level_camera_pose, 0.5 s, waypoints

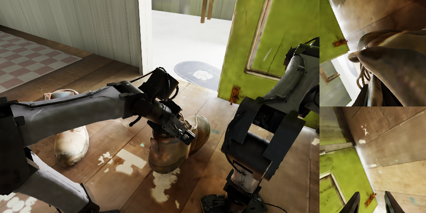R 445 374 464, 52 82 25, -71 57 -42, 39. L 52 427 473, 49 73 48, -62 68 -40, 19. Camera 639, 0 61 79, 100 0 0
R611593366552582525429557458039 L513607368549573548438568460019

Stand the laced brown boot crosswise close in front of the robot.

L509609356566572521429569484000
